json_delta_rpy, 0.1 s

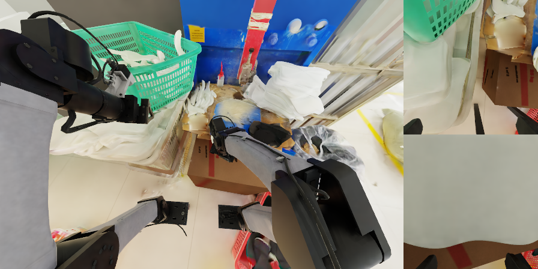R 271 -92 32, 22 -11 -97, -40 -92 1, 68. L 274 218 311, 49 0 -87, 0 -100 0, 92. Camera 47 -17 583, 51 7 -86, 6 -100 -4

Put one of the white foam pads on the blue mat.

{"right": {"position": {"x": 4.5, "y": -2.7, "z": 0.0}, "rotation": {"roll": 0.0, "pitch": 0.1, "yaw": 1.1}}}
